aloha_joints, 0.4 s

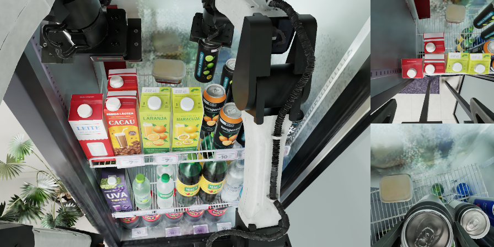R joints 4 123 114 -51 9 17, 537 -151 214, 51 -13 -85, -26 -96 -2, 65. L joints -17 76 99 -83 -7 -14, 274 101 370, 50 -1 -87, -1 -100 1, 94. Camera -97 17 654, 61 -11 -79, -10 -99 6
[-0.291, 1.333, 1.722, -1.452, -0.127, -0.242, 1.00, 0.063, 2.141, 1.995, -0.890, 0.162, 0.295, 0.69]

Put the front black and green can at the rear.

[-0.291, 1.333, 1.722, -1.452, -0.127, -0.242, 1.00, -0.043, 2.535, 2.555, -1.114, 0.136, 0.251, 0.49]
